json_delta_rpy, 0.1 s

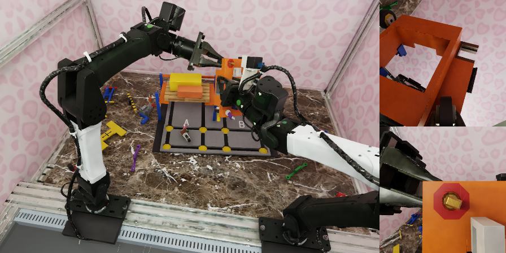R 305 -50 328, 82 58 1, 55 -77 -30, 31. L 340 -33 364, -3 -96 -27, 71 -21 68, 17. Camera -278 -32 746, 67 10 -74, 15 -99 0

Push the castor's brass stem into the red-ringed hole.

{"right": {"grip": 0.00}, "left": {"grip": 0.33}}
